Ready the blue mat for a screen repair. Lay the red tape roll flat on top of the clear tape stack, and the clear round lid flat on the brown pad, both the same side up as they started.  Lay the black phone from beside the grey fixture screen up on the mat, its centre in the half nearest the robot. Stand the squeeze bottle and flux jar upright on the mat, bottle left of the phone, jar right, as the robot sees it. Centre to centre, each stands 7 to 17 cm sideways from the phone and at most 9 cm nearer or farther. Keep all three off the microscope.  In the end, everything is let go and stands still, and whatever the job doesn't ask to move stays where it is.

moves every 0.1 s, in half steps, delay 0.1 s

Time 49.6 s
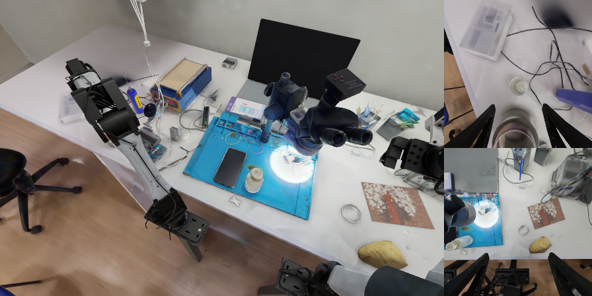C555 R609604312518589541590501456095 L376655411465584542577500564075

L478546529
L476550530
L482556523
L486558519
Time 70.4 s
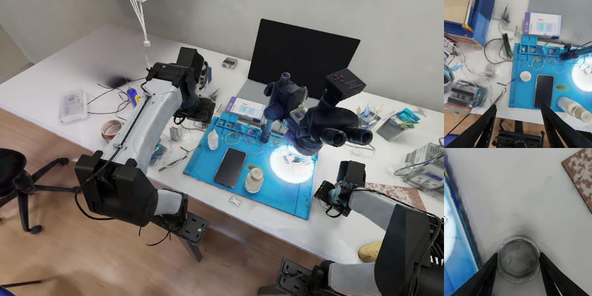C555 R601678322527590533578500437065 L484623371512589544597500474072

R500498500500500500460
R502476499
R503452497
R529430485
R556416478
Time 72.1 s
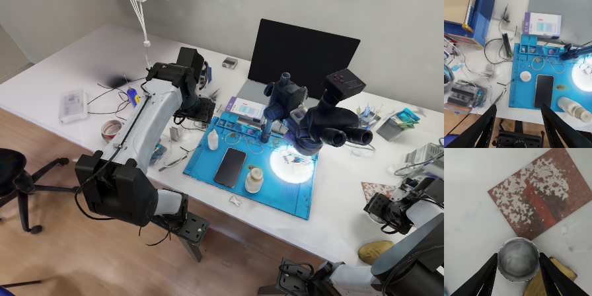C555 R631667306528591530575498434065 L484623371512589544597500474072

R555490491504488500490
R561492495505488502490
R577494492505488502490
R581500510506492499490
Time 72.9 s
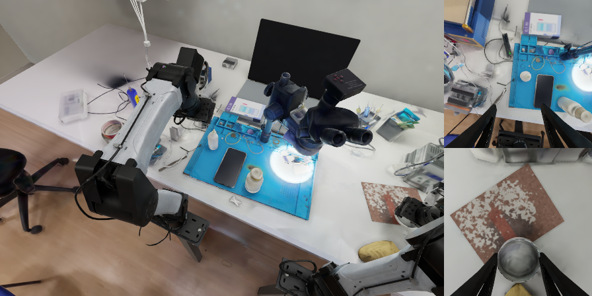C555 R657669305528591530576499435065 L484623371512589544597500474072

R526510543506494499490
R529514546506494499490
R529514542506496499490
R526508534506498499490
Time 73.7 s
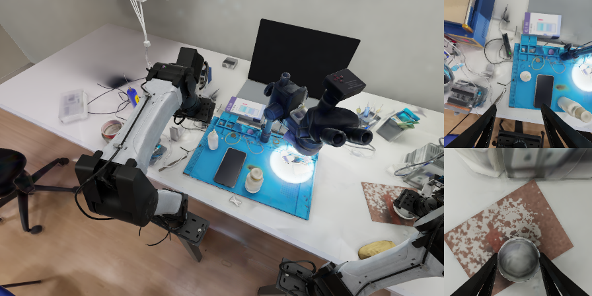C555 R662674313526591531578499437065 L484623371512589544597500474072

R512514512
R510514513
R507510512
R507506510
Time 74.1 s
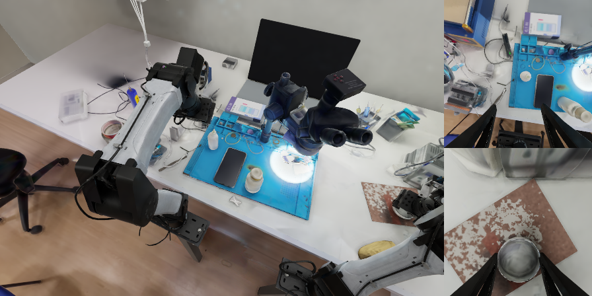C555 R663676314527591531577499437065 L484623371512589544597500474072

R506502508
R503502507
R503504507
R503504507
R503502507
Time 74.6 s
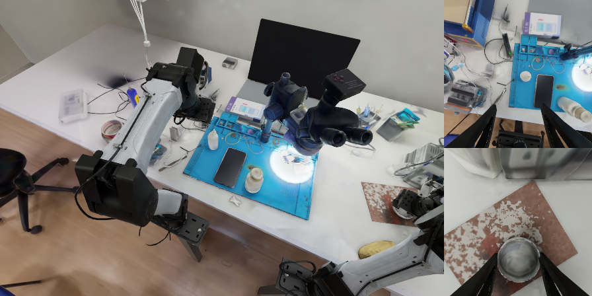C555 R664677314527591532577499437065 L484623371512589544597500474072

R502500505
R502496505
R502494505
R502496505
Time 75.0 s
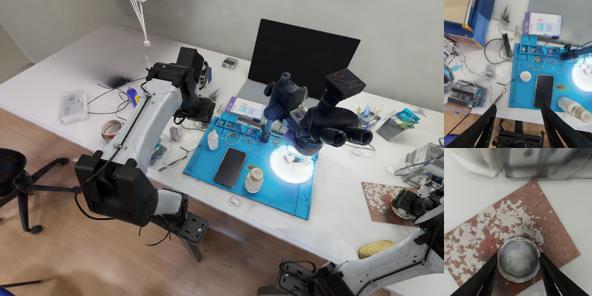C555 R664677314527591532577499437065 L484623371512589544597500474071

R502496504
hold
hold
hold
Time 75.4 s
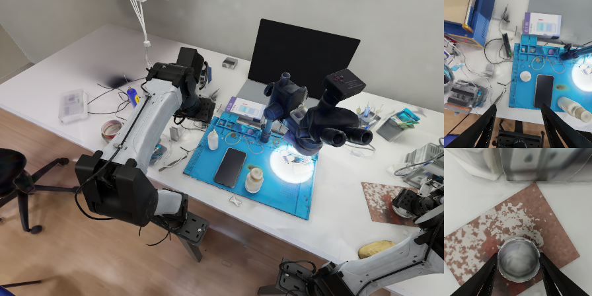C555 R664677315527590533578500437065 L484623371512589544597500474071

hold
R500500500500500500522
R500500500500500500522
R500500500500500500520
hold
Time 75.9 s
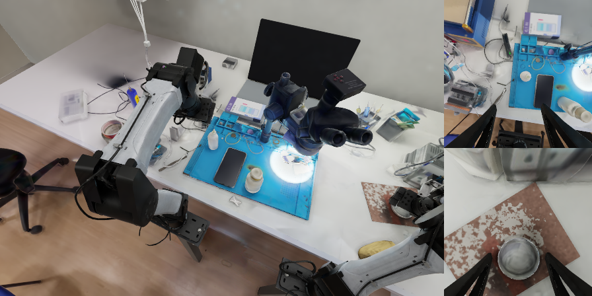C555 R664677315527590533578500437085 L484623371512589544597500474071

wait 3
R494480492
R488458483
R474428461499504503500
R463398444496508502500
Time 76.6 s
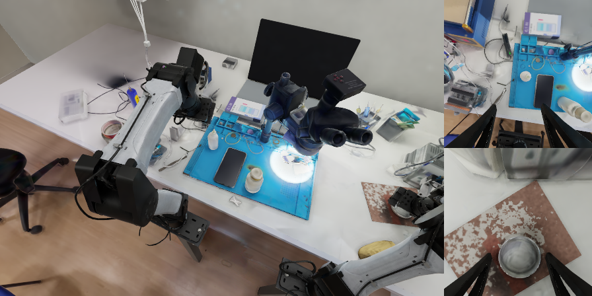C555 R663676314526591532578501437086 L484623371512589544597500474071

R451382423495516502500
R435390406491520508500
R424408396487524515500
R417424390484524518500
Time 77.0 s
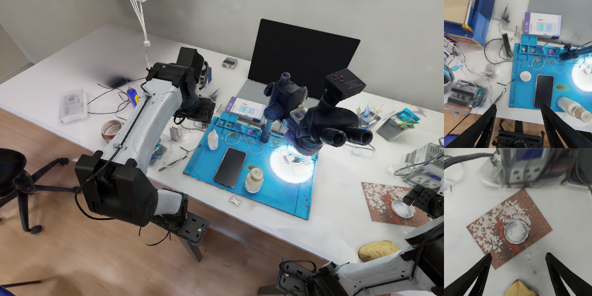C555 R659656306530590532574500432086 L484623371512589544597500474071

R426444406484522518500
R435456421485518515500
R455474448488512512500
R471486464491508508500
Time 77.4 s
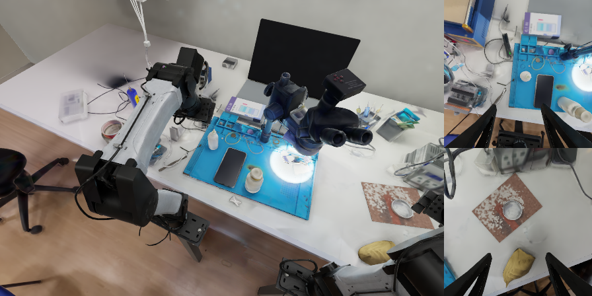C555 R650647295527593525567501426086 L484623371512589544597500474071

R483490477493506505500
R489492481495504502500
R495490483
R495490483
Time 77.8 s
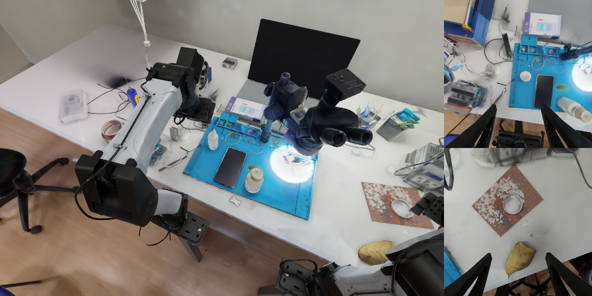C555 R648646293524594523566502425086 L484623371512589544597500474071

R496492486
R499492492
R500494496
hold
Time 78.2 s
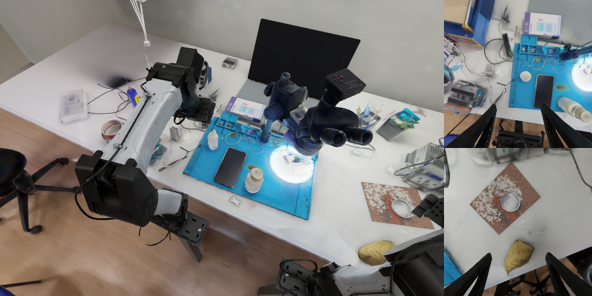C555 R647646291525595521565500424086 L484623371512589544597500474071

hold
hold
hold
hold
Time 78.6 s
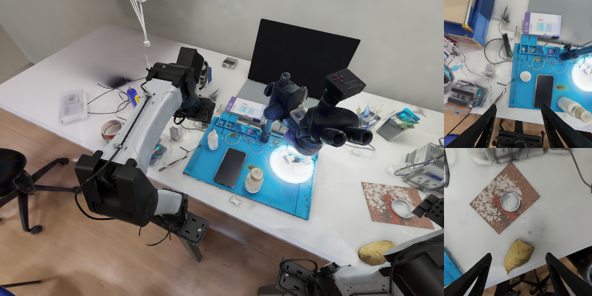C555 R647645291524595521565500424086 L484623371512589544597500474071

hold
hold
hold
hold
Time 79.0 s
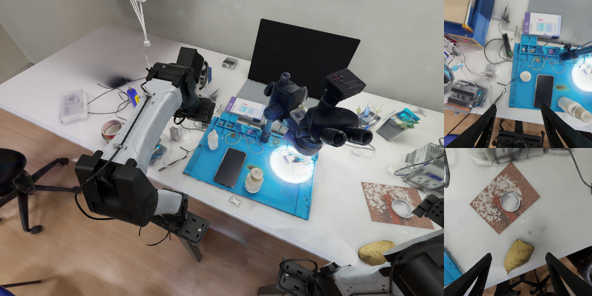C555 R647645291525595521565500424086 L484623371512589544597500474071

hold
hold
hold
hold
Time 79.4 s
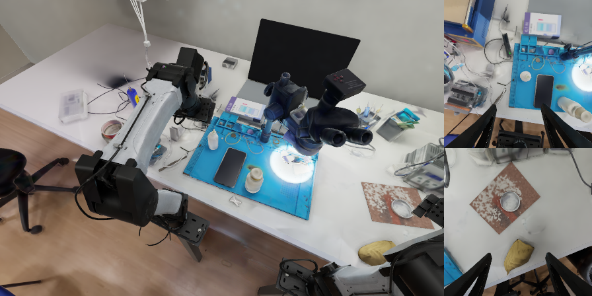C555 R647645291525595521565500424086 L484623371512589544597500474071

done
